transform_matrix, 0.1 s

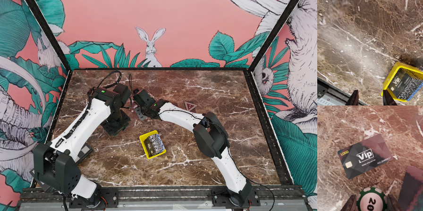R 419 112 49, 50 31 -81, 56 -83 3, 38. L 245 199 158, -2 1 -100, 68 -73 -1, 30. Camera -93 42 893, 54 -2 -84, -1 -100 1
right matrix: 0.660 0.557 0.505 0.419 0.464 -0.830 0.309 0.112 0.591 0.030 -0.806 0.049; gripper: 0.038
left matrix: 0.732 0.681 -0.015 0.245 0.682 -0.732 0.005 0.199 -0.007 -0.014 -1.000 0.158; gripper: 0.030

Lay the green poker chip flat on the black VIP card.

right matrix: 0.627 0.570 0.532 0.429 0.440 -0.822 0.362 0.125 0.643 0.007 -0.766 0.065; gripper: 0.032
left matrix: 0.732 0.681 -0.015 0.245 0.681 -0.732 0.006 0.199 -0.007 -0.015 -1.000 0.158
